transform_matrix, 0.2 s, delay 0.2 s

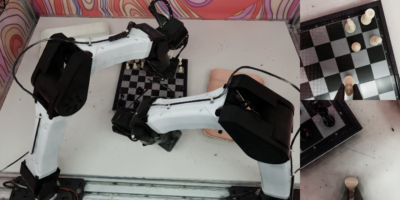R 189 -33 14, 41 -30 -86, -59 -81 0, 8. L 386 -13 65, 34 -13 -93, -32 -95 2, 9. Camera -126 1 708, 53 4 -85, 5 -100 -1
right matrix: 0.695 -0.591 0.409 0.189 -0.512 -0.807 -0.295 -0.033 0.505 -0.004 -0.863 0.014; gripper: 0.008
left matrix: 0.883 -0.323 0.340 0.386 -0.296 -0.946 -0.132 -0.013 0.364 0.016 -0.931 0.065; gripper: 0.009

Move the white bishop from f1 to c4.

right matrix: 0.695 -0.591 0.408 0.189 -0.513 -0.806 -0.295 -0.033 0.503 -0.004 -0.864 0.014; gripper: 0.000
left matrix: 0.888 -0.323 0.327 0.386 -0.302 -0.946 -0.114 -0.014 0.347 0.003 -0.938 0.056; gripper: 0.000
